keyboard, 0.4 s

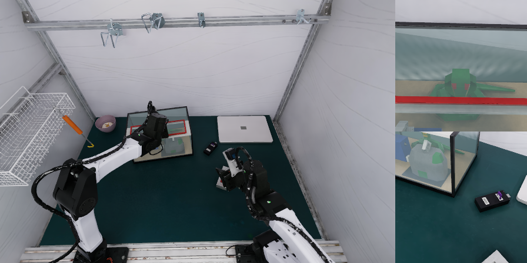R 92 654 398, -47 43 77, 85 0 52, 56. L -204 655 621, -14 49 86, 99 0 16, 17. Camera 856, -1 74 67, 100 2 0

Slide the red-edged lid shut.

L> s1 x7
